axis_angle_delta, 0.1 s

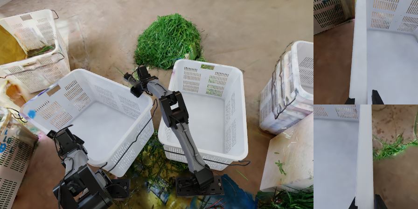R 553 116 378, 34 57 -74, 85 -53 -2, 20. L 198 411 422, 43 57 -70, 84 -54 8, 20. Camera -112 -24 1230, 55 -1 -84, -3 -100 -1

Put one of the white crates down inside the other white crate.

right position: 1.3 0.2 6.2; rotation: 0.47 -0.85 -0.26 7.3; gripper: 0.0
left position: 2.1 1.6 5.0; rotation: 0.42 -0.89 -0.20 8.0; gripper: 0.0
